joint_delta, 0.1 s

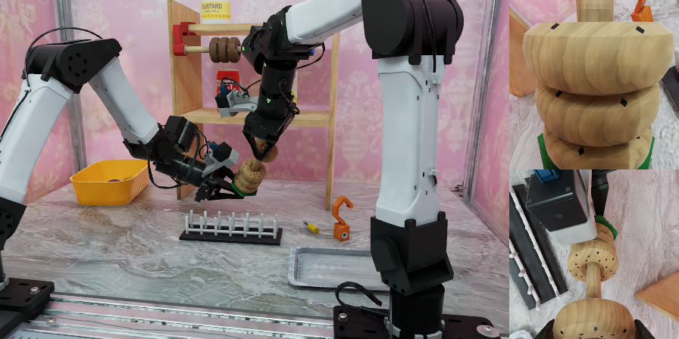R joints 38 94 81 -48 7 -39, 337 -72 185, 46 19 -87, 87 -29 40, 55. L joints -22 124 69 18 50 65, 412 -4 65, 18 -90 -40, -85 6 -52, 20. Camera -508 -185 358, 96 15 -25, 16 -99 0

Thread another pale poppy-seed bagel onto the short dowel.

R500500500500500500519 L500500500500500500488
